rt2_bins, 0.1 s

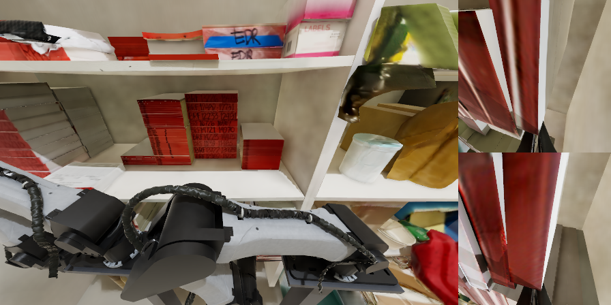R 131 -62 242, 95 -7 -30, 31 5 95, 4. L 165 388 290, 92 -18 -35, 35 -1 94, 6. Camera -138 -12 763, 87 4 -49, 5 -100 0

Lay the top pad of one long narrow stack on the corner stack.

0 127 127 129 126 128 127 247 121 126 131 124 126 127 241
